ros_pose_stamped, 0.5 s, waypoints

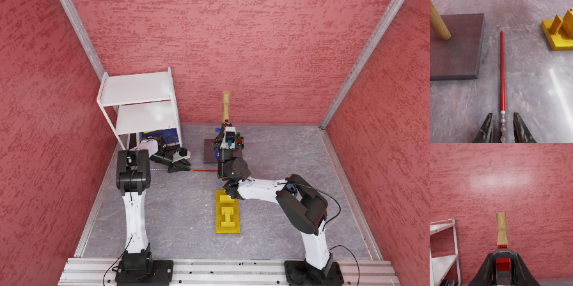R 427 12 335, 92 -3 38, -1 -100 -7, 24. L 439 185 36, 0 -85 -53, -100 2 -2, 23. Camera -116 57 901, 63 0 -77, 1 -100 1
right_pose: {position: {x: 0.4265, y: 0.0121, z: 0.3346}, orientation: {x: -0.554, y: 0.030, z: -0.832, w: 0.016}}
right_gripper: {position: 0.0241}
left_pose: {position: {x: 0.4390, y: 0.1850, z: 0.0355}, orientation: {x: 0.611, y: -0.627, z: 0.344, w: 0.339}}
left_gripper: {position: 0.0231}

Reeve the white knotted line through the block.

right_pose: {position: {x: 0.4273, y: 0.0129, z: 0.3325}, orientation: {x: -0.559, y: 0.026, z: -0.829, w: 0.013}}
right_gripper: {position: 0.0136}
left_pose: {position: {x: 0.4379, y: 0.1643, z: 0.0199}, orientation: {x: 0.611, y: -0.628, z: 0.341, w: 0.342}}
left_gripper: {position: 0.0236}
